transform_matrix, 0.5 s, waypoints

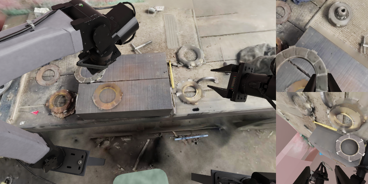R 293 -173 152, 43 66 -62, -85 6 -53, 46. L 311 192 164, 36 33 -87, 74 -68 4, 20. Camera 24 2 597, 40 11 -91, 14 -99 -5
right matrix: 0.312 -0.845 0.434 0.293 -0.753 0.059 0.656 -0.173 -0.580 -0.531 -0.618 0.152; gripper: 0.046
left matrix: 0.575 0.736 0.356 0.311 0.658 -0.675 0.333 0.192 0.486 0.043 -0.873 0.164; gripper: 0.020

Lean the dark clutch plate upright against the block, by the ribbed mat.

right matrix: 0.313 -0.845 0.433 0.293 -0.752 0.059 0.657 -0.172 -0.581 -0.531 -0.617 0.152
left matrix: 0.353 0.931 0.092 0.356 0.936 -0.350 -0.040 0.308 -0.005 0.101 -0.995 0.158; gripper: 0.015
